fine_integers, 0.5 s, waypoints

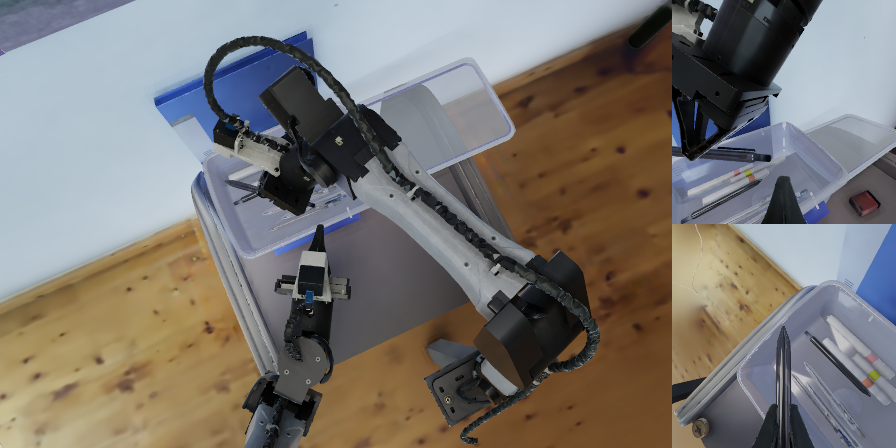R 406 -39 168, 20 55 -81, 67 -68 -30, 9. L 312 -77 172, 83 -55 -2, -55 -83 -1, 0. Camera 206 -47 864, 15 -8 -98, -47 -88 0
40573,-3854,16754,-24590,-8780,-5296,937,31192,-7740,17196,19093,-5858,18742,0

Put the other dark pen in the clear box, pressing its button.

40608,-2602,18387,-23900,-9271,-5485,0,33742,-9433,17780,19001,-5843,18802,0
